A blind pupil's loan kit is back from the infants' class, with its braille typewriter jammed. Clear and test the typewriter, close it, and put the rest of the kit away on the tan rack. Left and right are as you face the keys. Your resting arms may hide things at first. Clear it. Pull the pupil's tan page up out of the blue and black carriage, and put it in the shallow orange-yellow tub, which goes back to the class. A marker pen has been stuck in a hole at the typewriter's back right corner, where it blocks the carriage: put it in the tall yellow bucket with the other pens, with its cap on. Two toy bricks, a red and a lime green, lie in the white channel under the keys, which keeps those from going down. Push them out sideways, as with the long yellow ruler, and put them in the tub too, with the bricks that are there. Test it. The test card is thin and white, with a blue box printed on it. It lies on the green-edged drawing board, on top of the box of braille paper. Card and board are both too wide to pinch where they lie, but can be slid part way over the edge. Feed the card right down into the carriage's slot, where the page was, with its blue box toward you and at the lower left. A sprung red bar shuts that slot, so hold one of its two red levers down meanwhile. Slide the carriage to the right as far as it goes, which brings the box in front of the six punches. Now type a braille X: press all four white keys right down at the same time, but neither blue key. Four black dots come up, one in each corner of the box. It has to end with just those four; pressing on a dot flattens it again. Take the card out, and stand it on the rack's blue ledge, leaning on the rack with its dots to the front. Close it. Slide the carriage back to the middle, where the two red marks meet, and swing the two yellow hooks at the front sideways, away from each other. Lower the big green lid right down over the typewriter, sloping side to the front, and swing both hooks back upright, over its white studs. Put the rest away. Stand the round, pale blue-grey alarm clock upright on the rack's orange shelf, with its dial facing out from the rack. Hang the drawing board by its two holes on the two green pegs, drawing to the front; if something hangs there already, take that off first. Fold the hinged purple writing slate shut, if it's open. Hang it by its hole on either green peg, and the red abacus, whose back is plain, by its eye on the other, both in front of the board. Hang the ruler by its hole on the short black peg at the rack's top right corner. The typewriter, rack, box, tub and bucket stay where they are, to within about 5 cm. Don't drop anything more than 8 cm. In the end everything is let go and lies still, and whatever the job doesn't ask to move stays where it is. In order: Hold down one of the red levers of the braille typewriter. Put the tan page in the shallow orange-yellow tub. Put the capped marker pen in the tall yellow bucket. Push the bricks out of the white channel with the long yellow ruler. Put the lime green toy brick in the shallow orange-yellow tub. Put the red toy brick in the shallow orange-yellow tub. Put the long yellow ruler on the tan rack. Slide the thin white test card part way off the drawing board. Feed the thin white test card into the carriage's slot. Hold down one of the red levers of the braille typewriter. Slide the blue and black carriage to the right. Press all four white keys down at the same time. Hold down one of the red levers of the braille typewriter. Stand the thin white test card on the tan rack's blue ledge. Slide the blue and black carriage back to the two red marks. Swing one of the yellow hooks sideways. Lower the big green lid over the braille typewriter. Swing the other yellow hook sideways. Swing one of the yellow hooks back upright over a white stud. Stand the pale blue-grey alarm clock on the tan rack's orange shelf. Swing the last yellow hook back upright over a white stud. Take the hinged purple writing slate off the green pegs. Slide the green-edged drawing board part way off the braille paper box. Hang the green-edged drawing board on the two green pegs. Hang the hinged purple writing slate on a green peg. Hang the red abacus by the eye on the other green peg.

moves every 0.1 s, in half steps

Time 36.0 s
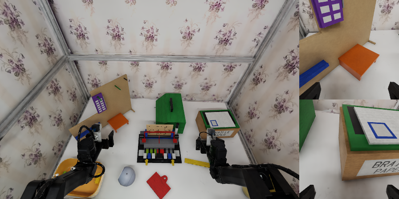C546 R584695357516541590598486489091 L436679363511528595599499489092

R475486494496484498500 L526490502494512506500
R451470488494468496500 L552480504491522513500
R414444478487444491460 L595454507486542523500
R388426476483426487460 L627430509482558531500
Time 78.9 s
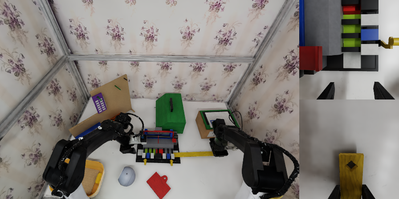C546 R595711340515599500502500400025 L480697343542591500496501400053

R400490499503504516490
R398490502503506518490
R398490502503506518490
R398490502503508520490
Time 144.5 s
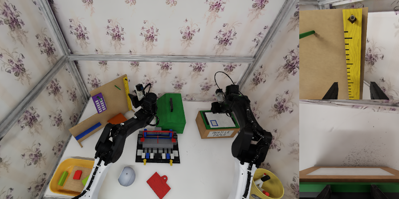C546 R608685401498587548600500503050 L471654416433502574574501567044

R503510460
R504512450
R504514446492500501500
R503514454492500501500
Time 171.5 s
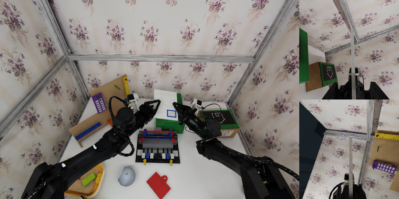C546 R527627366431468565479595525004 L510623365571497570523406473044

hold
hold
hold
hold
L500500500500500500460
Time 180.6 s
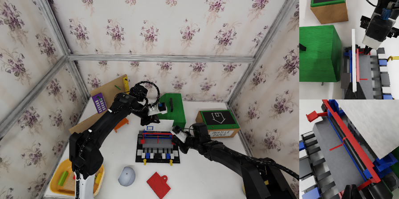C546 R532691351432561542552499585000 L513658361569572501496505400003

R508512495494502496500 L500512502
R508512495496502496500 L500512502
R506512494496502496500 L500508502506500496498
R506512494494502496500 L500504502506500496497
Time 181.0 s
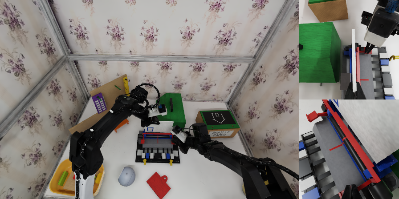C546 R532691351432561542552499585000 L513662361569572501496505400003

R506512494494502496500 L498498500506500496497
R508512495494502496500 L498492498
R506512494494502496500 L496488496
R506512494494502496500 L496488496
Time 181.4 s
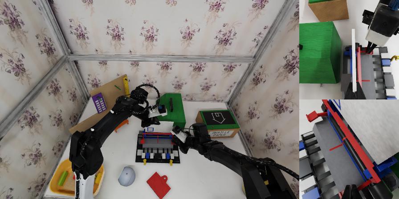C546 R532691351432561542552499585000 L514663361570572501496506400003

R506512494494502496500 L496488500
R506512496494502496500 L496488504
R506512494494502496500 L497486508
R506512494496502496500 L499486510
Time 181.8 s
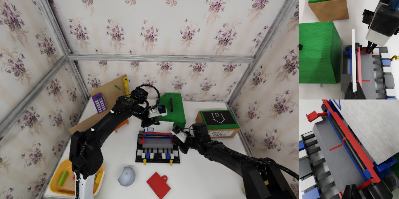C546 R532691351432561542552499585000 L514663362570572501496506400003

R508512495494502496500 L494486506
R508512495494502496500 L488488505504500500498
R508512493494502496500 L488494503
R506512494496502496500 L488494503
R506512494496502496500 L490498503
R506512494494502496500 L492504505502500504498
R506512494494502496500 L492506505
R506512494494502496500 L496510504
R506512494494502496500 L500514504
R508512495496502496500 L500514504
R508512495496502496500 L502518506
R506512496494502496500 L506522506
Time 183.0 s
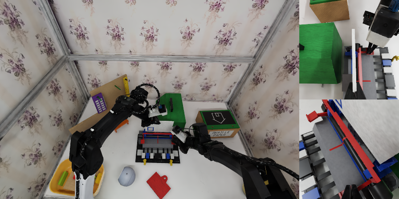C546 R532691351432561542552499585000 L514662362570572502496507400003

R506512494494502496500 L508524505
R506512494496502496500 L505528508
R506512494496502496500 L503530508500500500497
R506512496496502496500 L501530508
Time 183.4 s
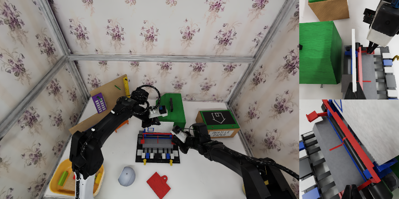C546 R532691351432561542552499585000 L514664362569572502496507400003

R508512495494502496500 L499530508500500498498
R508512495494502496500 L499528508500500496498
R508512495496502496500 L497526508498500494497
R506512494494502496500 L498522506498502494497
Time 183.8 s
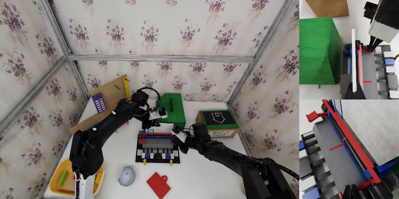C546 R532691351432561542552499585000 L514668362569572502496506400003

R506512494494502496500 L496522504497502492497
R506512494494502496500 L496524504497502492497
R506512494494502496500 L496524506496502494497
R506512494494502496500 L496520506496500494498
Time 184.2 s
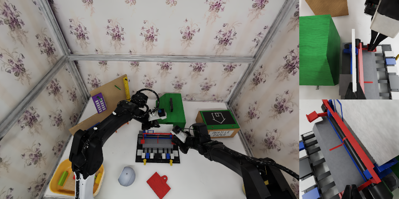C546 R532691351432561542552499585000 L514670362570571501496506400003

R506512494496502496500 L496522506496500494497
R506512494494502496500 L496526506494500494497
R508512495494502496500 L496528506494500494498
R508512495496502496500 L498526506494500496497
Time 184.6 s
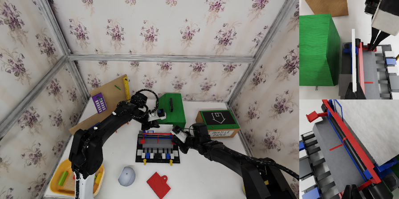C546 R532691351432561542552499585000 L514671362571570500496505400003

R506512494496502496500 L498526506494500496497
R506512494494502496500 L498524506
R506512494494502496500 L498520504
R508512493494502496500 L498518504
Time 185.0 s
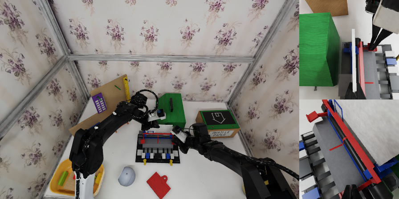C546 R532691351432561542552499585000 L514672363571570500496504400003

R506512494496502496500 L498518504
R506512494494502496500 L498518504
R506512494494502496500 L498516504
R508512495494502496500 L498510502
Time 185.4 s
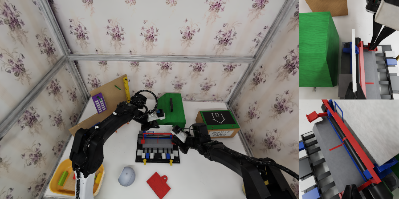C546 R532691351432561542552499585000 L513673363572569499496503400003

R508512495496502496500 L500508502
R506512494496502496500 L500508502
R506512494496502496500 L500508502
R506512494496502496500 L500508502
R508512495496502496500 L500508500
R506512494496502496500 L500508502500500502523
R506512494496502496500 L500508502500500502523
R508490493496502496500 L498508500498500502517
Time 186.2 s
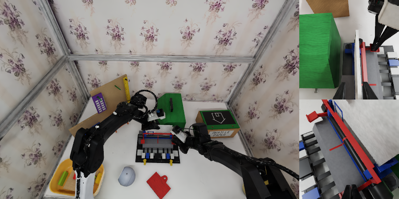C546 R532691351432561542552499585000 L514673364573568500496504400025

R512470493494502496500 L496508494
R511448487494504494540 L495508492
R507426485496506494540 L495508492
R493414462497526484530 L485486493
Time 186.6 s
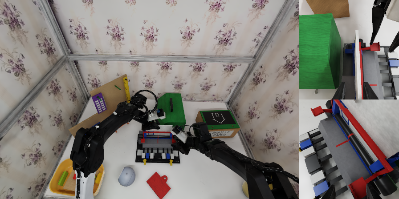C546 R533689347436567539554504584040 L514674364573568499496504400025

R484418441492548473506 L475464492
R467454428494568474500 L466438495
R471488440503586482500 L462408503
R491536481512600497500 L448398504507496508500
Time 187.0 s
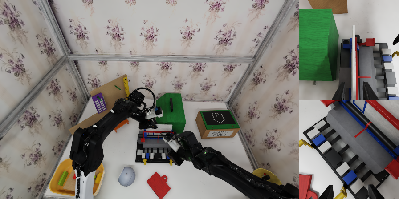C546 R526689331460580545573497569044 L510669364571570497497499400025

R499560510521604508500 L436406497503490518500
R493530543532590522500 L397438486492478531475
R481494562540572529500 L364466480483466541475
R469450564541548535500 L348508477483456535491
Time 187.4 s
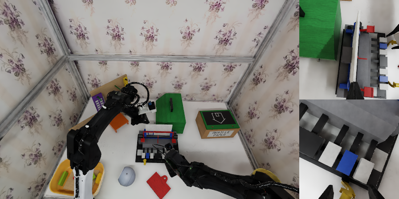C546 R530705327487581557592489537044 L496666364562579498509491401000

R464434559537528533500 L352522477492450525500
R465434547528516528500 L386550476507454514500
R469442538524508524500 L424566500527460506500
R468446532520504521500 L466570525538472503500
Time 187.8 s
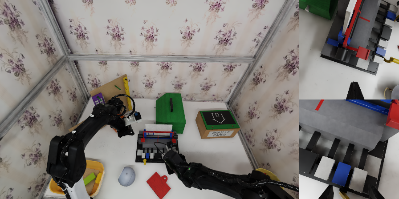C546 R529703330489577563596491528044 L477682354552585501531482407000

R466448531520502521500 L487562545544480501500
R468452526517500519500 L505536564546486499500
R472456524515500515500 L515516563542490497500
R477462518513500513500 L523496560538494497500
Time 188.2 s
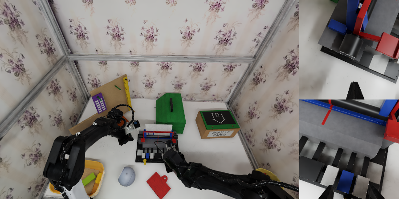C546 R527701333486573567596494526044 L475696357551585512537491408000

R483470513509500509500 L522496553530496498500
R491480509504500506500 L519490539522498498500
R496492504 L510488529516498499500
L506480522514498499500
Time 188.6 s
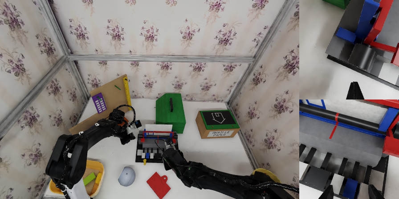C546 R525697334483569570596497526044 L477698360551584517537495407000

R504504498 L505476520514498501500
R504506498 L505476516512498501500
R504506498 L503476516512498501500
R504506498 L505478514510498499500
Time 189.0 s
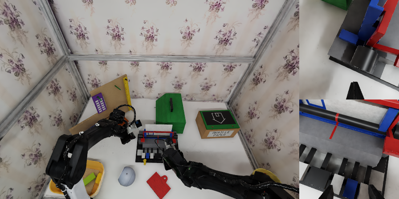C546 R525697335483569570596497526044 L478698361551584518538497407000

R504506496 L503478512510498499500
R504504496 L503478510508500499500
R502504496 L502480506506500500500
R504504496 L502484504
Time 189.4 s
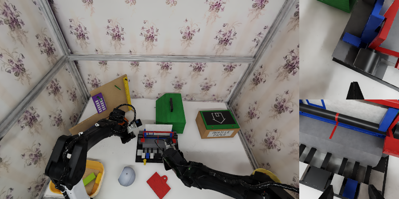C546 R525697334483570570596497526044 L478697362551584521538500408000

R502504498 L502488504
R502504498 L500494502
L500496502
L500496502
L500496502
L500496502
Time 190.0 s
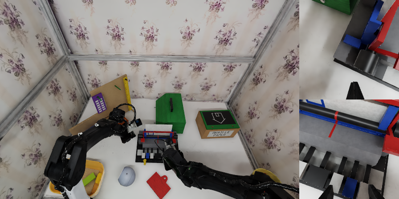C546 R525697334484570570596496526044 L478696362551583522538501408000

hold
hold
hold
hold
hold
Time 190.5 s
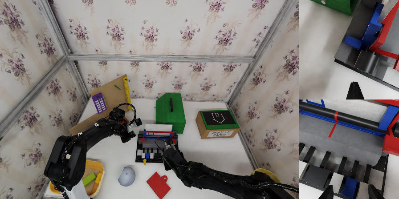C546 R525697334484570570596496526044 L478696363551583522538501408000

L510502497
L522502498
L530502498
L534502501
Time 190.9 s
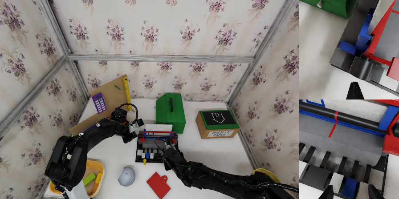C546 R525697334484570570596496526044 L481695362551583521537501407000

L532504504
L533506508
L539508507
L541508509
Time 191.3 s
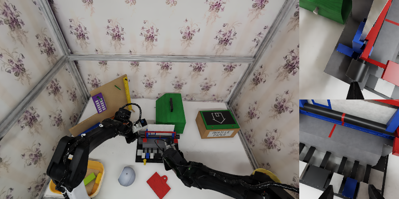C546 R525697334484570570596496526044 L485694361550584521538501407000

L531512510
L527514512
L527516512
L529516514
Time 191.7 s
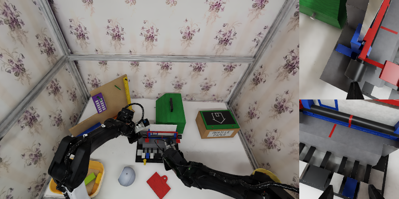C546 R525697334484570569596497526044 L488694360550584521538501407000

L527516514
L525518514
L525518514502498498500
L525518514
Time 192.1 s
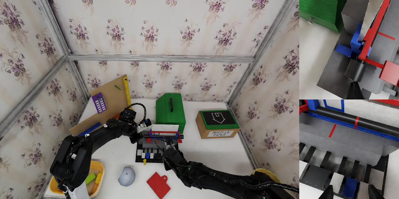C546 R525697334484570569596497526044 L491694360550584521538500407000

L521518514
L515516515
L511516513
L511516515
L511518513
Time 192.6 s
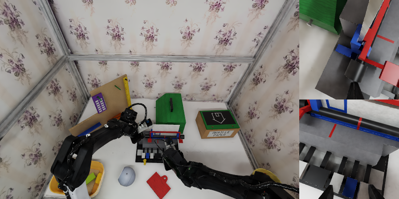C546 R525697334484570569596497526044 L492694360551584521538500408000

L511516513
L509516511
L505512508
L504510506
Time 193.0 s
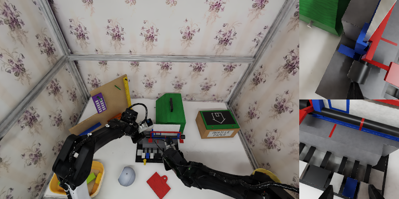C546 R525697334484570569596497526044 L493695361551583522538501408000

L502508506
L486496505
L468482502
L459452491492490503540
L456422477482482505540
L464388453469468514528
L471372430456456523500
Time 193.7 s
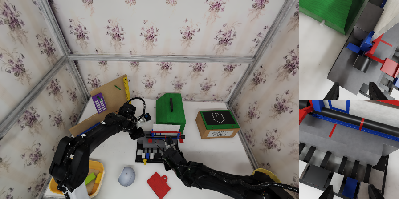C546 R525697334484570569596497526044 L490686362548585522545497411041

L487400401449450542500
L500442370442448556500
L501510346452438558500
L490562342468428557500
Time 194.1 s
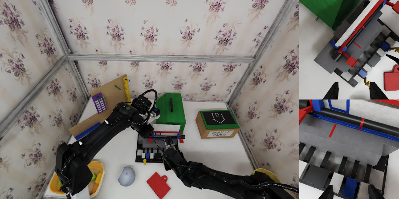C546 R525697334484570569596497526044 L499669348529594516565493424043

L471614380487414539500
L467616430509408517500
L473598490526412500500
L490580533535418489500
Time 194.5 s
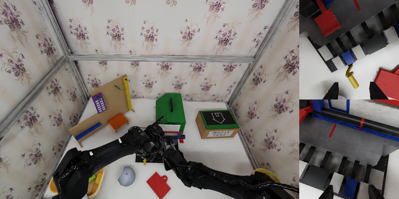C546 R525697334484570569596497526044 L497690332508598520588502453043

L503554542533438486500
L501542534525454490500
L494526523516470495500
L485520513508482501500
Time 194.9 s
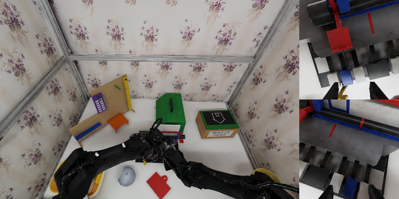C546 R525697334484570569596497526044 L500694337511594533596499472043

L476518504503490508500
L472520496499494510500
L469522492497496512500
L469522492497496512500
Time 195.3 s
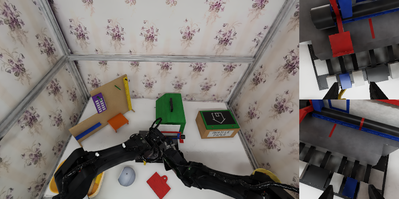C546 R525697334484570569596497526044 L501694338512593536597497475043

L471518492497498512500
L479512494499498510500
L486508495499500508500
L490506497
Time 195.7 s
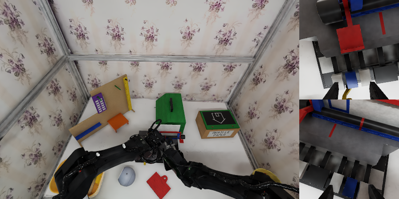C546 R525697334484570569596497526044 L498696338507593536597502476043

L494504496
L498502496
hold
hold
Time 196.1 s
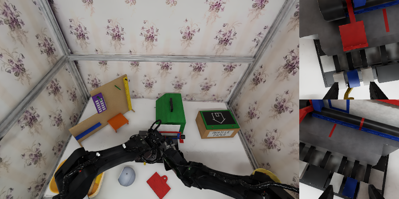C546 R525697334484570569596497526044 L497697337506593535597503476043

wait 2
R500516504 L500518504
R499534510500498500500 L500534506
R499544508 L500544506
R498544504 L504542506500502498500
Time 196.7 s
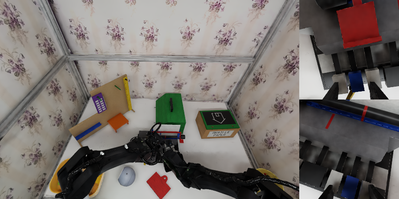C546 R525703334484571568596496527044 L496703336503594533597505476043

R500532504500498500500 L508532505
R500532502 L508528505500502496500
R508538493492496495500 L502530498496502498500
R515544483487496489500 L497532492492502503500
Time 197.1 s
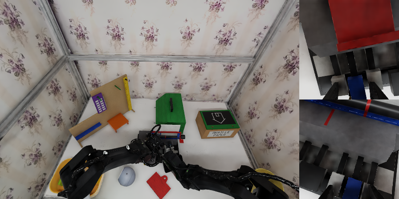C546 R525705334483570569596498527044 L495706336503594533597505476043

R520544478483496487500 L497524492494502500500
R524552472481494483500 L497522492494502500500
R524552472481494483500 L497522492494502500500
R524550472483494483500 L497522492494502500500
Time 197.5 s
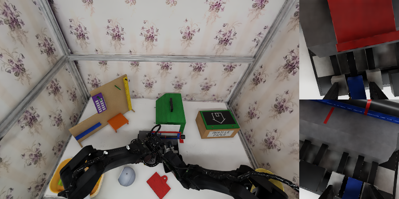C546 R525706334482571569596498527044 L495706336503594533597505476043

R524548472483494485500 L497522492494502500500
R524546472483496485500 L497522492494502500500
R524548472483496485500 L497522492494502500500
R524546472483496485500 L497522492494502500500
R524548472483496483500 L497522492494502500500
R524548472483496483500 L497522492494502500500
R524548472483496483500 L497526492494502496500
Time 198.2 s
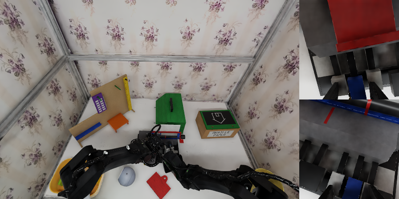C546 R525706334482570569596498527044 L495706336504594533597505476043

R524548472483496483500 L498530494494504494500
R524546472483496483500 L498530494494504494500
R524546472483496483500 L497530492492504497500
R524548472483496483500 L497530492492502497500
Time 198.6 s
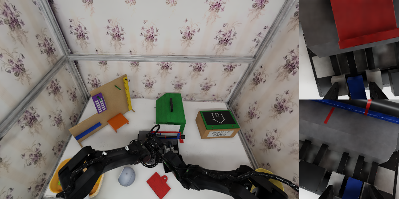C546 R525706334482570569596498527044 L496706336505594534597503476043

R524546472483496483500 L497530492490502499500
R524546472483496483500 L497530492490502499500
R524546472483496483500 L497530492490502499500
R524548472483496483500 L497530492490502499500
R524548472483496483500 L497530492490502499500
R520532478485496487500 L502512498492502499500
R517518485489496489500 L506494502496502498500
R511502491491498491500 L508476505498500498500
R508486495496498494500 L511458509500500498500
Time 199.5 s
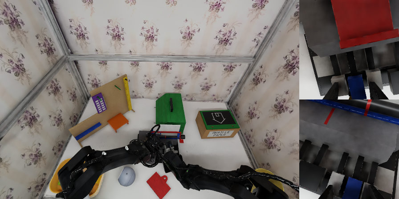C546 R525706334482570569596498527044 L496706336505594534597503476043

R504472502498498496500 L507438510
R500462506502500498500 L500422506
R506450504 L494422502
R514438499 L490420501504500494500
